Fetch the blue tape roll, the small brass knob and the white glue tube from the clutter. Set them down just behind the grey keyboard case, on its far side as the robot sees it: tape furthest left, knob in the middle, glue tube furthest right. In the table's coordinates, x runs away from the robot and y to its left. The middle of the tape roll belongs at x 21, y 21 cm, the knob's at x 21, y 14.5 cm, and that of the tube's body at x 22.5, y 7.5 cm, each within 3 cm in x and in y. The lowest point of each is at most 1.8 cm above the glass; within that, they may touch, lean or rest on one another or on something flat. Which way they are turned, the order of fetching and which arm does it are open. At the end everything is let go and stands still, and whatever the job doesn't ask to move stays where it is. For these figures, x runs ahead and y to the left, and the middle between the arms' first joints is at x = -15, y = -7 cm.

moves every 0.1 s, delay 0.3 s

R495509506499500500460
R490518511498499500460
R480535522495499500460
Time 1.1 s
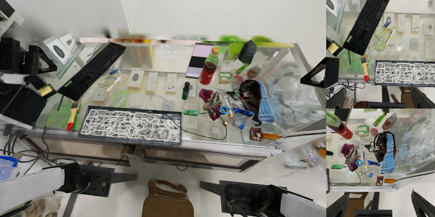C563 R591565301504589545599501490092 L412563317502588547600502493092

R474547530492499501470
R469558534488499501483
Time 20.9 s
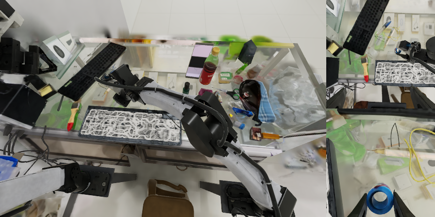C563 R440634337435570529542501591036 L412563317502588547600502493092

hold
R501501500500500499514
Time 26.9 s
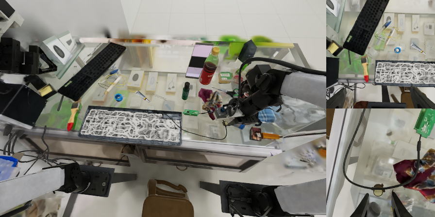C563 R560632302468595494480499598031 L412563317502588547600502493092

R502509497497500499500
R502509498497500499500
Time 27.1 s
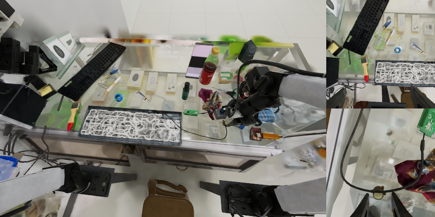C563 R560633302468595494480499598031 L412563317502588547600502493092

R502508498497500499500
R502508498497500499500
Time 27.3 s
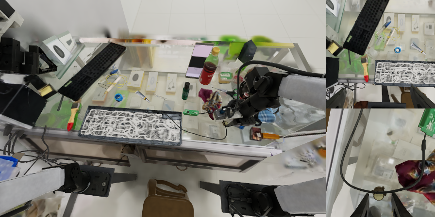C563 R560633302468595494480499598031 L412563317502588547600502493092

R501506499
R501504500
R501502500
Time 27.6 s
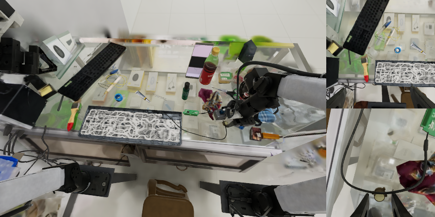C563 R560634301468595493480500598031 L412563317502588547600502493092

hold
hold
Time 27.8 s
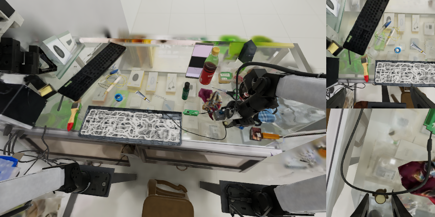C563 R560635301468594492480502598031 L412563317502588547600502493092

hold
hold
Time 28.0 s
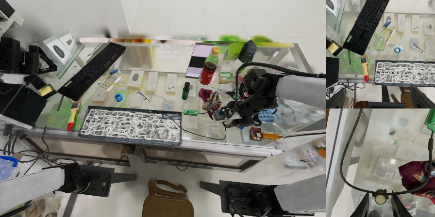C563 R560635301468595492480502598031 L412563317502588547600502493092

hold
hold
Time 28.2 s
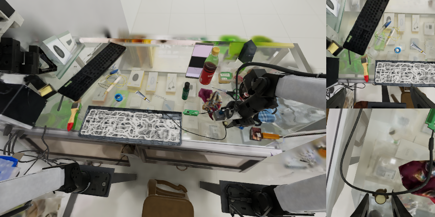C563 R560635301469595492480502598031 L412563317502588547600502493092

R500500500500500500477
R500500500500500500477
R500500500500500500490
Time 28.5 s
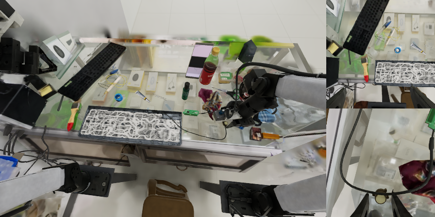C563 R560635301469595492480502598031 L412563317502588547600502493092

R500500500500500500491
R500500500500500500491
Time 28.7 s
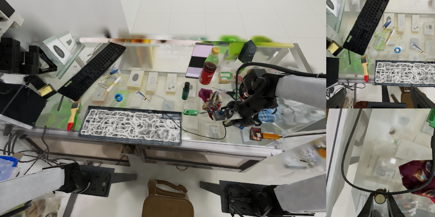C563 R560635301469595492480502598018 L412563317502588547600502493092

R502487505506500501490
R504474510512500503490
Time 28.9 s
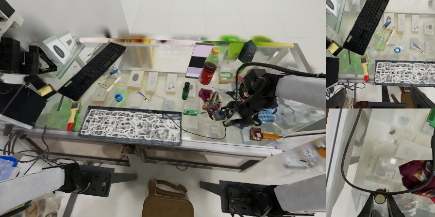C563 R560635301469595492480502598018 L412563317502588547600502493092

R502463513516500503490
R501456514519500504490
R498464511515499504490
